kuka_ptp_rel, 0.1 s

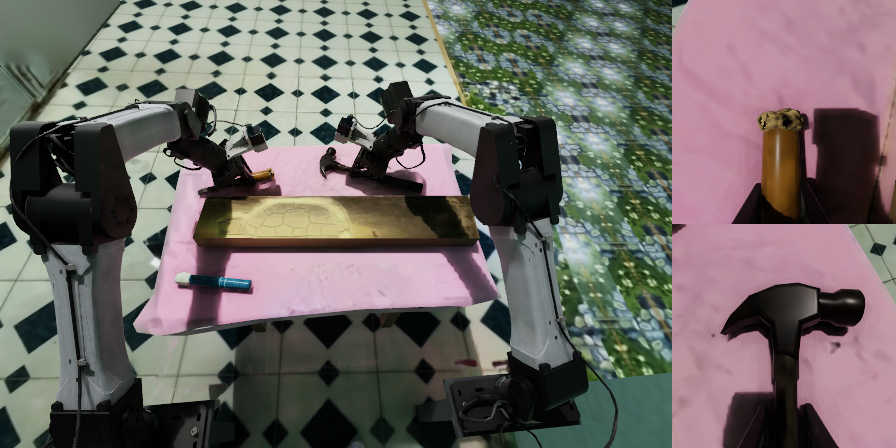R joints 13 143 118 -46 -29 -49, 521 -93 20, 17 55 -82, 92 -38 -6, 26. L joints -5 138 111 -48 32 64, 507 166 19, 16 -55 -82, -96 -29 0, 26. Camera -8 21 583, 55 -8 -83, -8 -100 4

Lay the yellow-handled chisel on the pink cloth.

R: PTP_REL {A1 -0.04, A2 0.04, A3 0.06, A4 -0.04, A5 -0.05, A6 0.01}
R: GRIP(54.0)
L: GRIP(48.0)
